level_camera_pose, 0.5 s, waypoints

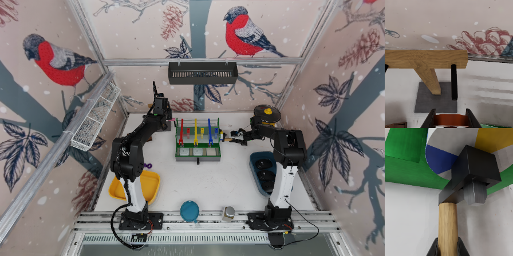R 243 804 597, -73 64 23, 0 -34 94, 18. L -179 649 694, -8 57 82, 100 1 9, 32. Camera 848, -1 75 66, 100 1 0
R561701399427564523500466594018 L455662423492557582600501509032

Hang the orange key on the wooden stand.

R561701399427564523500466594005 L457661424494556583600500507026
